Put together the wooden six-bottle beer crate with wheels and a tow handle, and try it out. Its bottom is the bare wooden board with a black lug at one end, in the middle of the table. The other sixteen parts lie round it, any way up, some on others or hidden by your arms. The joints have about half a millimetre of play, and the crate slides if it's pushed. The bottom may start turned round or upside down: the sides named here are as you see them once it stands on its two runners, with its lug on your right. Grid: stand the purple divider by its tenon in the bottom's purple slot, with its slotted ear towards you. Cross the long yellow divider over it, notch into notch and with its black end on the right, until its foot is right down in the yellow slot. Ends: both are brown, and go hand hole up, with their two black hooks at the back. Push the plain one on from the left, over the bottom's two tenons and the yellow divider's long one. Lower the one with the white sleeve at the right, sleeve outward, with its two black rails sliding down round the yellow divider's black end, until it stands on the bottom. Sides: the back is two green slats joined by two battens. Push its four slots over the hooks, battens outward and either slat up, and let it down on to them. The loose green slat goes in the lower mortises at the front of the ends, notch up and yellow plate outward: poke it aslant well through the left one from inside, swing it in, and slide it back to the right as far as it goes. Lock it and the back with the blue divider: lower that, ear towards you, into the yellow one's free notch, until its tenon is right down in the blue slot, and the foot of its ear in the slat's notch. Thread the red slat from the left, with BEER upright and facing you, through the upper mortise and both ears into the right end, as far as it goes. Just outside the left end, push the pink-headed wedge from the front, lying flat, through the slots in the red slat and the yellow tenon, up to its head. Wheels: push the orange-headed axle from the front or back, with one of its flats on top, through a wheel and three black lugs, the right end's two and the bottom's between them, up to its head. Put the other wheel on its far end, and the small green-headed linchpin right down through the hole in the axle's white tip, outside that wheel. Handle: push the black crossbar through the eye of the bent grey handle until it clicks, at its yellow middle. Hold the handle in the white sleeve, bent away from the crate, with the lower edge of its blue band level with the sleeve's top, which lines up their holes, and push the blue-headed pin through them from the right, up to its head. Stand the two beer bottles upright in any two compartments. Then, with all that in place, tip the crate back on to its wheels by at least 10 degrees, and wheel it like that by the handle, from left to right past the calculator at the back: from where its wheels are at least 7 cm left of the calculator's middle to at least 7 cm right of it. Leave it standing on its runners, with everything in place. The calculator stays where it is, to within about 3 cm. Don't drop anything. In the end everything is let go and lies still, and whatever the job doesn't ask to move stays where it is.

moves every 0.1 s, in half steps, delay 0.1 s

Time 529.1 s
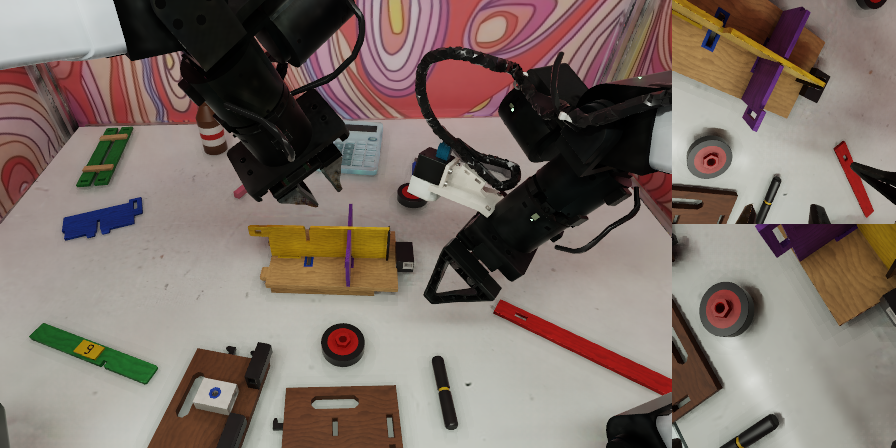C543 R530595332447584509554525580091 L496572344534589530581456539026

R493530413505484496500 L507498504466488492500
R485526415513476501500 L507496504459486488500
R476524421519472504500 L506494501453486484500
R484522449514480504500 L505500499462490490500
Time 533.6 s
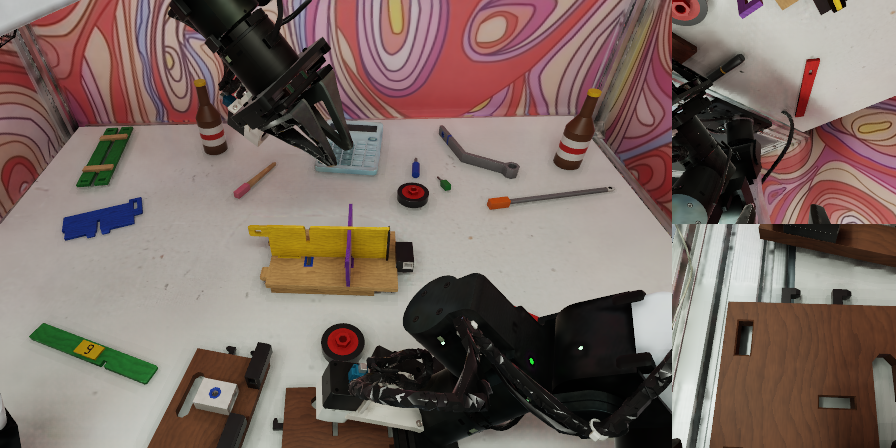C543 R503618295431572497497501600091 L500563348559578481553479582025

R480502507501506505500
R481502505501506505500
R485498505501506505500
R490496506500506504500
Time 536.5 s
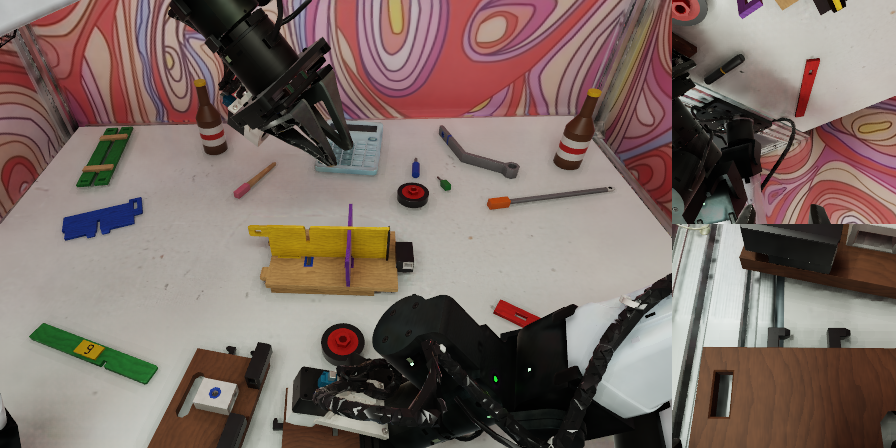C543 R495621296428569500500500600087 L500563348559578481553479582025

R501502498499498497460
R501502498499498497460
R501502498499498497460
hold
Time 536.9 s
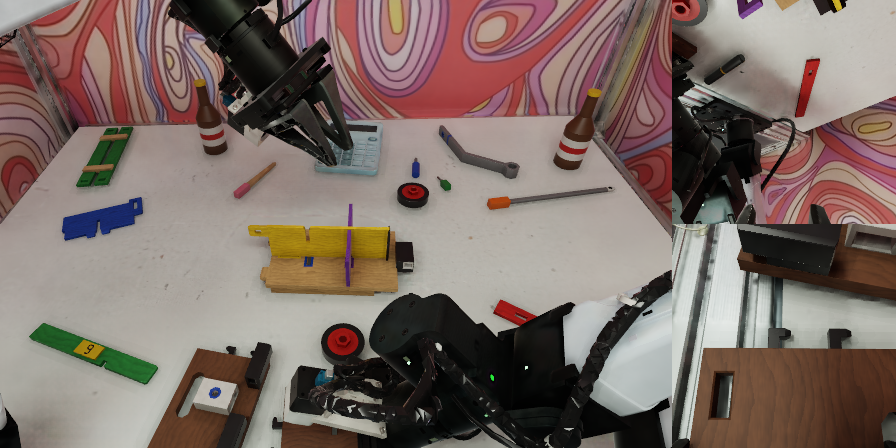C543 R495621296428570500500500600084 L500563348559578481553479582025

hold
hold
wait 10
R501492498
R502480501
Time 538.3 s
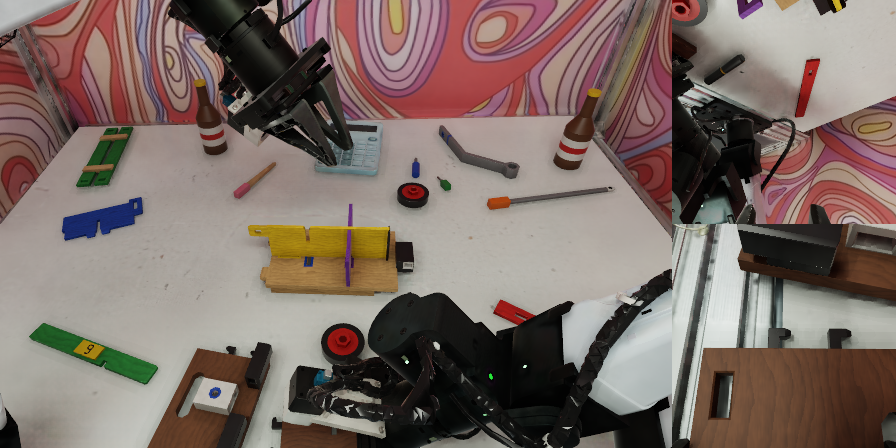C543 R495621296428570500500500600084 L500563348559578481553479582025

R502470501
R500462500
R494454506501502505490
R488446509505504507490
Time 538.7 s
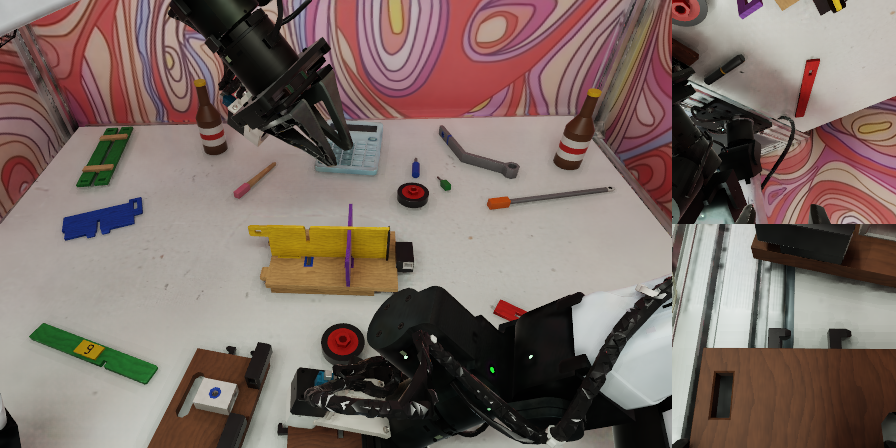C543 R497620295432573497498502600084 L500563348559578481553479582025

R485444517511504509490
R485444521514504508490
R488452528519504507490
R490458529523504504490
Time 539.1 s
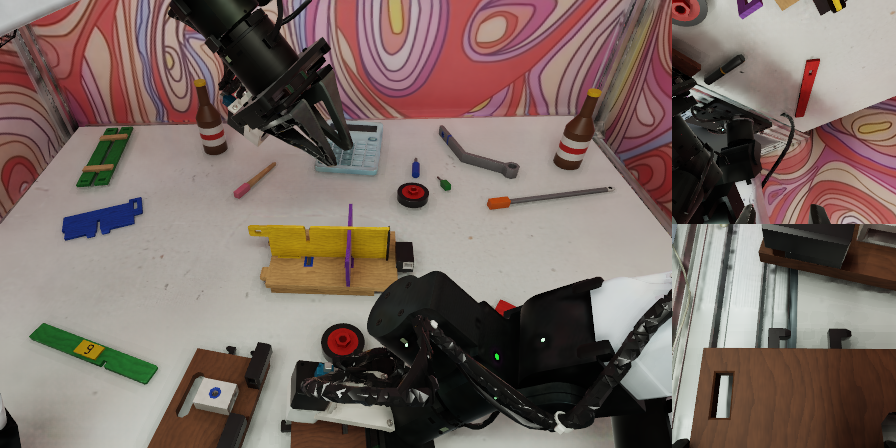C543 R499616294434575497497502600084 L500563348559578481553479582025

R491460532524504502490
R490458533526506503490
R491454536529504503490
R492454537531504502490
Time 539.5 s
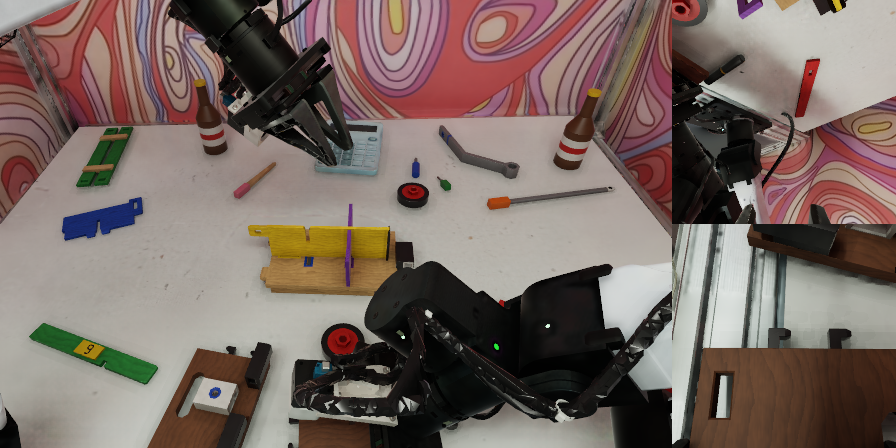C543 R501615296439579501497496600084 L500563348559578481553479582025

R495454541534504501490
R496454542535504500490
R498456543538504499490
R498454543539504497490
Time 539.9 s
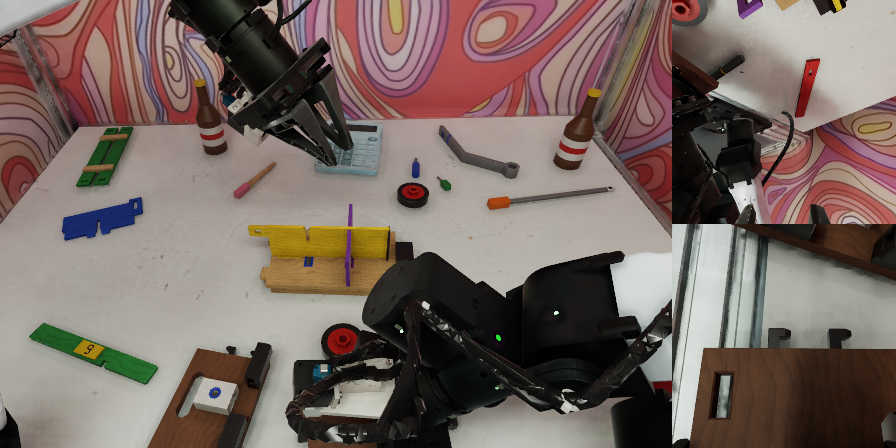C543 R503614299445583509495485599084 L500563348559578481553479582025

R502454548542502495490
R505450551544504491490
R509448556550504490490
R511448557551504488490
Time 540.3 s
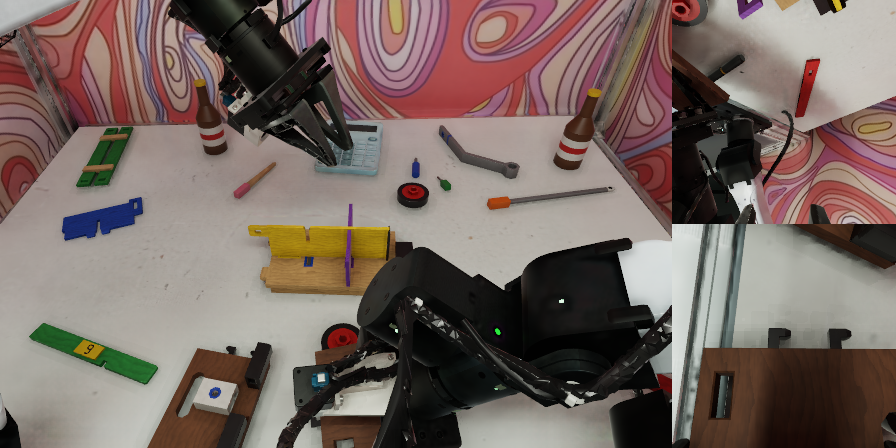C543 R506612303453586520490472595084 L500563348559578481553479582025

R516448560555504486490
R518446564557504485490
R520444565557504485490
R522444566558504483490
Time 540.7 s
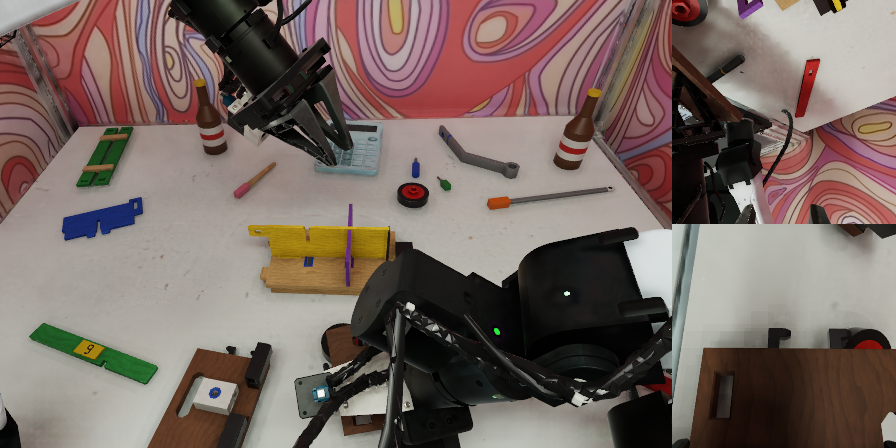C543 R510609308463586536482455588084 L500563348559578481553479582025

R522442566560504484490
R520440565560504484490
R520438565561504482490
R520436565561504482490
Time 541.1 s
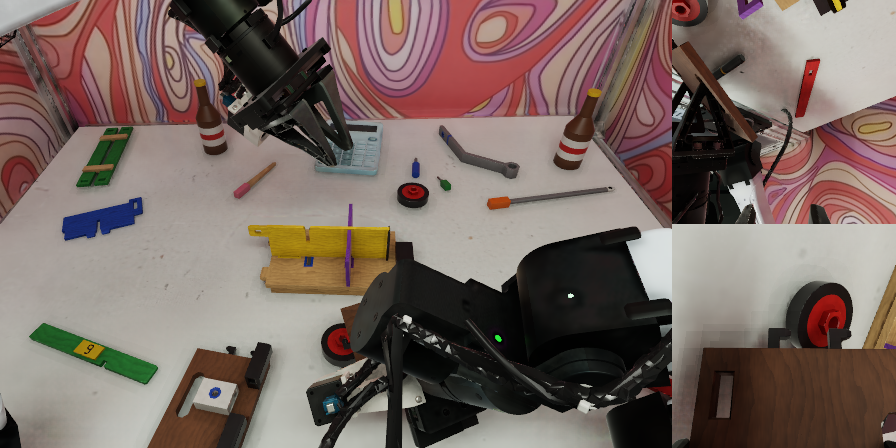C543 R516606315474580554472441575084 L500563348559578481553479582025

R520436565561504482490
R523438564563504483490
R526440563562504481490
R528442563562504481490
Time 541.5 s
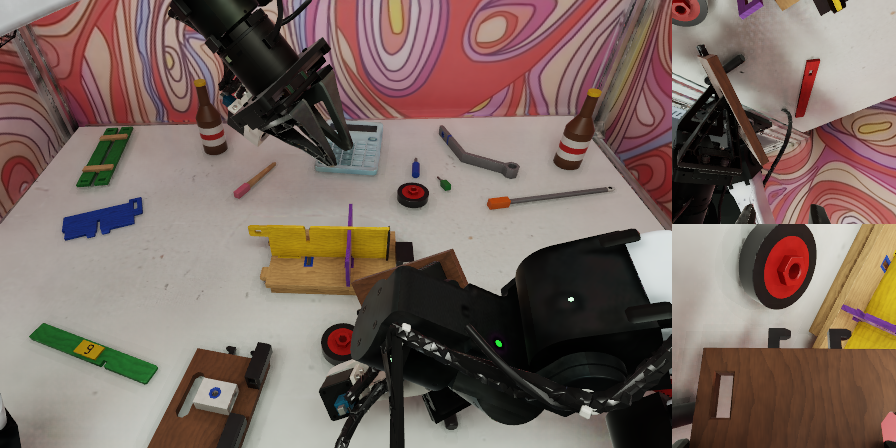C543 R520602322483569570461430560084 L500563348559578481553479582025

R530444559562506481490
R530442557560506484490
R521444547551506492490
R519444543548508498490
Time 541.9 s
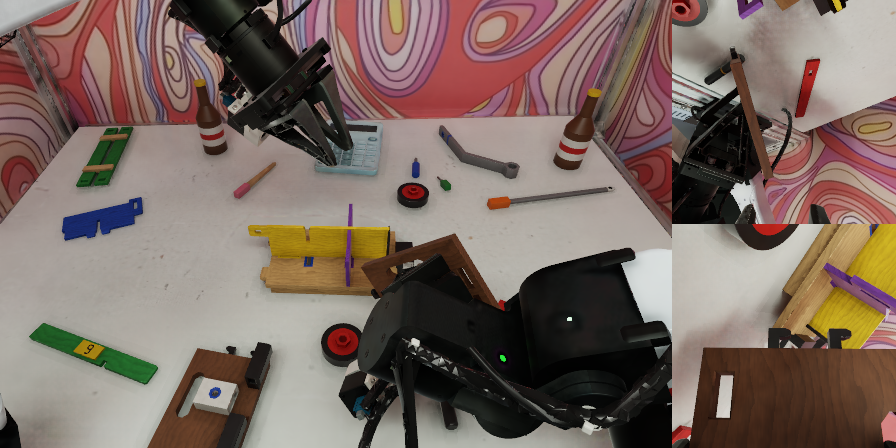C543 R524599327490555583447427542084 L500563348559578481553479582025

R516444540544508500490
R516448537542510499490
R515448534538510502490
R512452528532510505490
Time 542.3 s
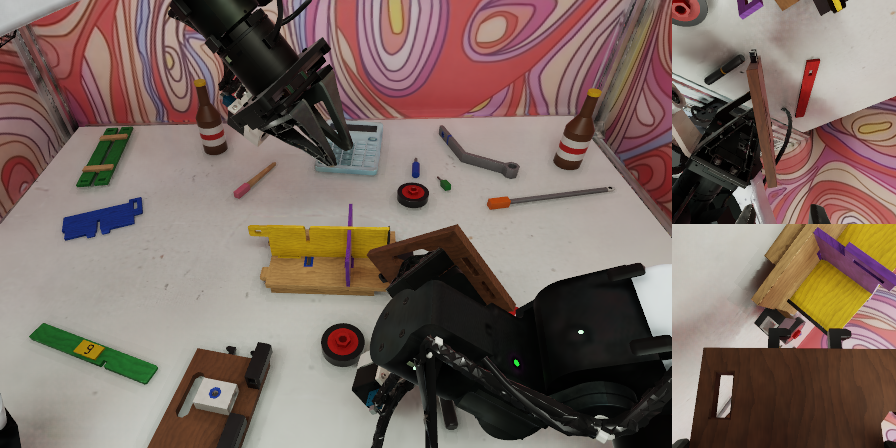C543 R526597331491545589440426531084 L500563348559578481553479582025

R514454527531510506490
R517454526531510506490
R517454526532512505490
R515456522528512507490
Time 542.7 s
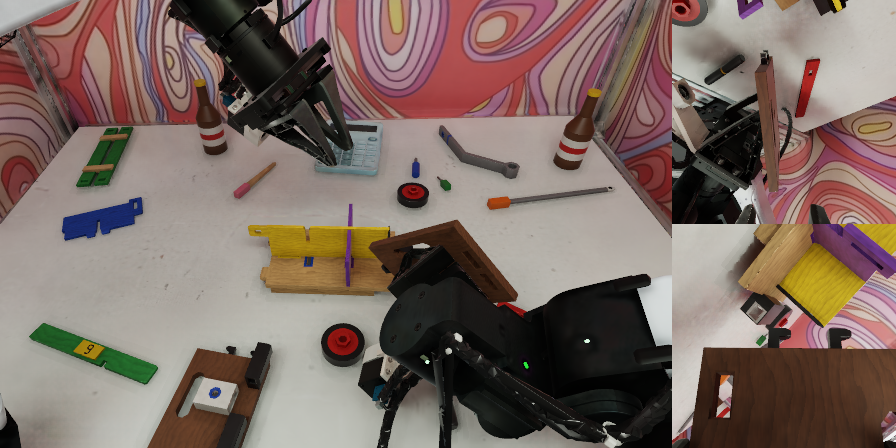C543 R528596333492538592436427525084 L500563348559578481553479582025

R511456518523512511490
R511460513520512514490
R512464512517514515490
R512466512516514516490
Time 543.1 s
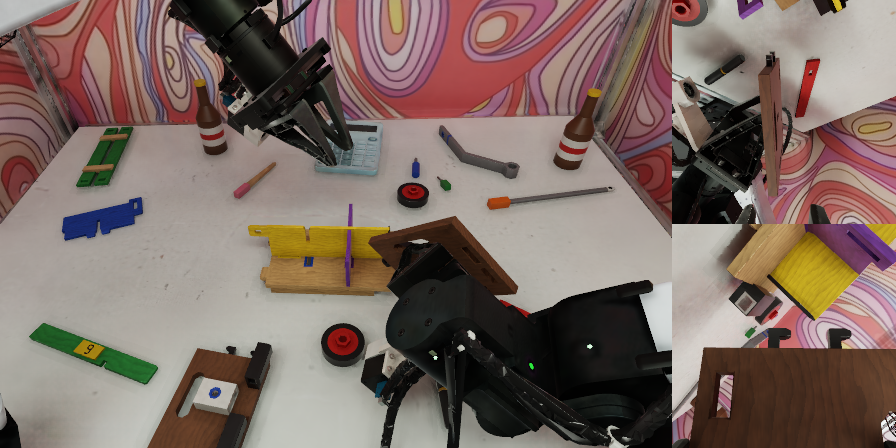C543 R527595334492534594434427521084 L500563348559578481553479582025

R513468510516514516490
R511472509513512514490
R509478508510510511490
R506486506508506507490
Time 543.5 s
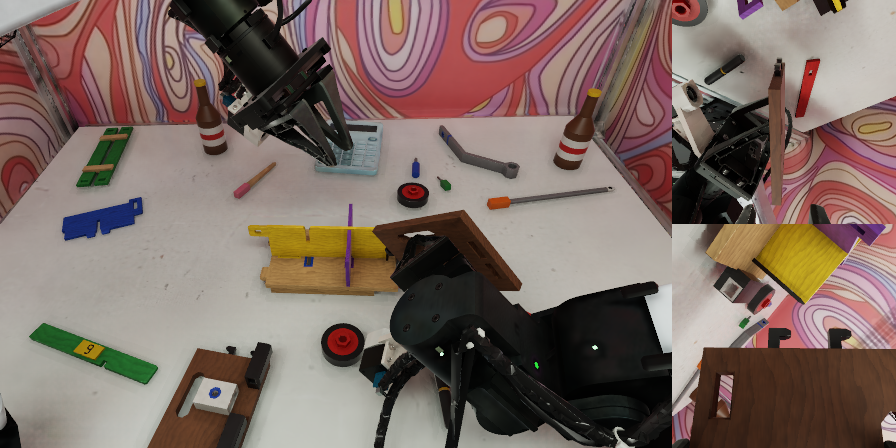C543 R528592335494529595438424520084 L500563348559578481553479582025

R503494502504504505490
hold
hold
hold
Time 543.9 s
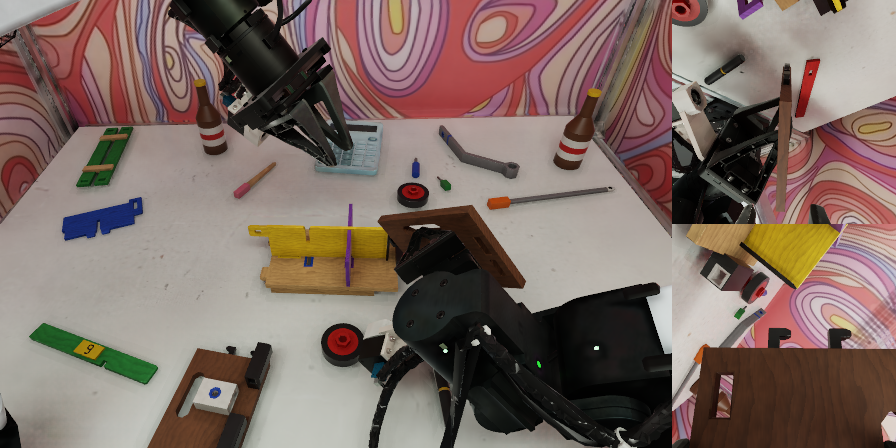C543 R529590336496526596441422519084 L500563348559578481553479582025

hold
L518524492500500500514
L536546486500502500514
L533540487501502498508
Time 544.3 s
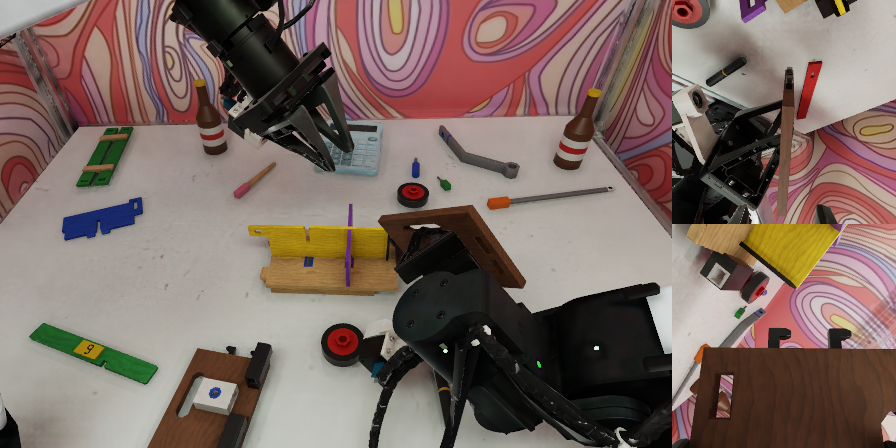C543 R529590336496526596441421519084 L500566348558579480553482582035

L546530488506502494500
L550528494508500491500
L551534492507498492500
L541520494507498492500
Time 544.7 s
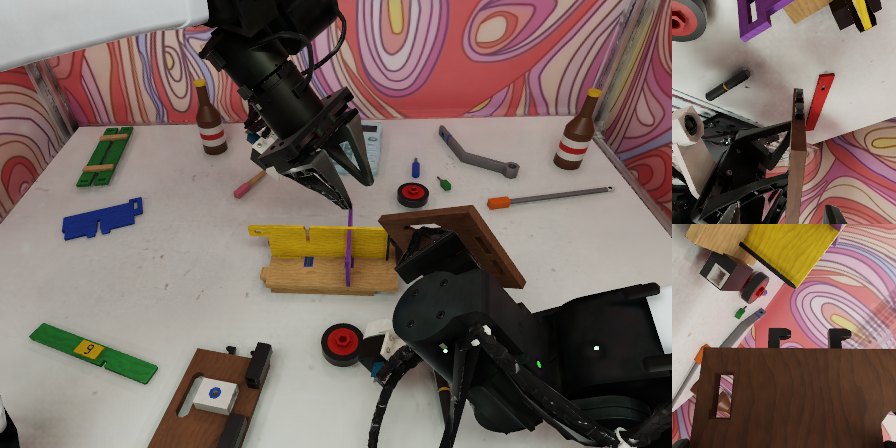C543 R529590336496526596442421519084 L505576345557579478555483581039

L538510499507498492500
L534506501507496492500
L532510498505496496500
L529514494
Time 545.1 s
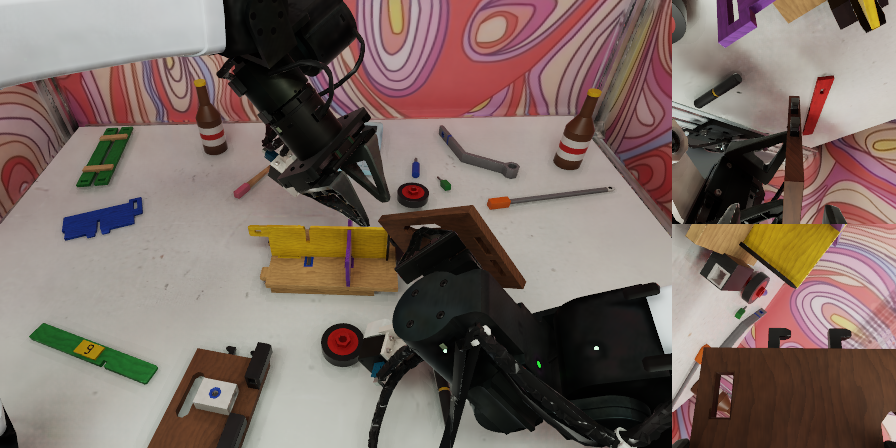C543 R529590336496526596441421519084 L510580344558579479555481581039

L526510495
L523510497
L520514498
L518514497
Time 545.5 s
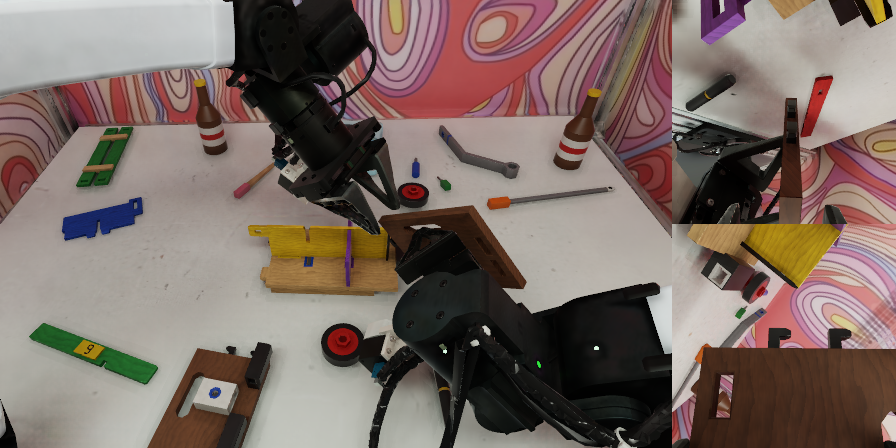C543 R529590336496526596441421519084 L512582344559578480555479581039

L519516495
L517512494
L515508495
L511504497
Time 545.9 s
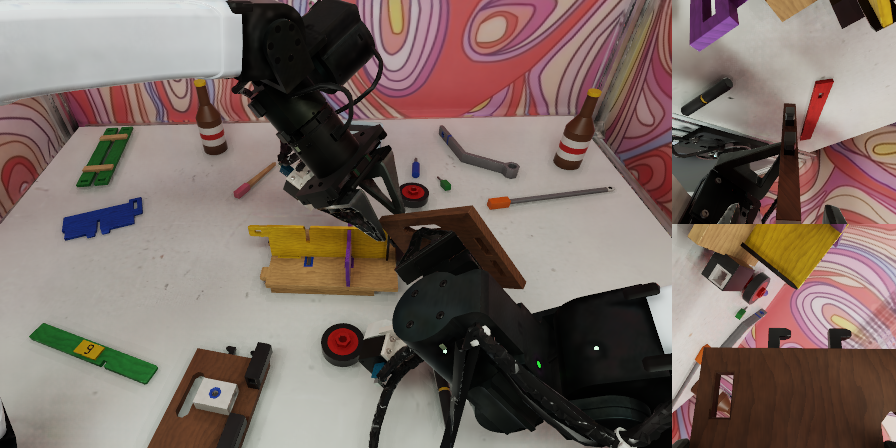C543 R529590336496527596441421519084 L514584343559578481554479581039

L508502498
L508502498
L508502498
L506502497
